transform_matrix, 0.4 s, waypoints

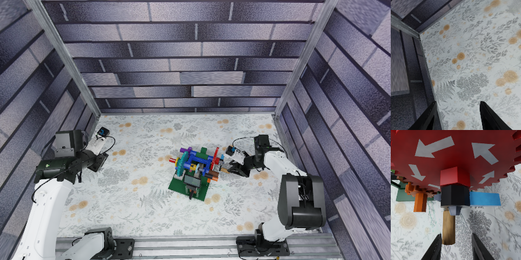R 306 -213 106, 21 64 -74, 93 -36 -4, 39. L 285 335 272, 67 7 -74, -35 -85 -39, 56. Camera -115 -36 903, 63 -1 -78, -2 -100 0
right matrix: 0.291 0.932 0.215 0.306 0.678 -0.360 0.641 -0.213 0.675 -0.041 -0.737 0.106; gripper: 0.039
left matrix: 0.659 -0.349 0.667 0.285 -0.522 -0.850 0.071 0.335 0.542 -0.394 -0.742 0.272; gripper: 0.056

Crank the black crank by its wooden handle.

right matrix: 0.307 0.927 0.215 0.309 0.688 -0.373 0.623 -0.205 0.657 -0.043 -0.752 0.088
left matrix: 0.660 -0.350 0.665 0.285 -0.521 -0.850 0.070 0.335 0.542 -0.393 -0.743 0.272; gripper: 0.055
